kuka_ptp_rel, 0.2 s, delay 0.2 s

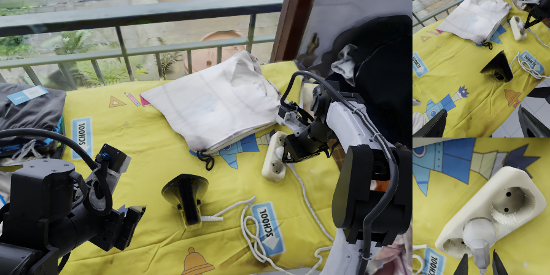R joints -15 116 86 -61 -17 -31, 376 -279 53, 7 29 -96, 30 -92 -25, 25. L joints -20 59 77 -68 11 13, 226 116 297, 53 -40 -75, -60 -80 0, 82. Camera 3 -1 854, 50 -7 -86, -15 -99 0

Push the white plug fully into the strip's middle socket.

R: PTP_REL {A1 0.00, A2 0.09, A3 -0.01, A4 0.04, A5 -0.01, A6 -0.01}
R: GRIP(0.0)
L: GRIP(83.1)
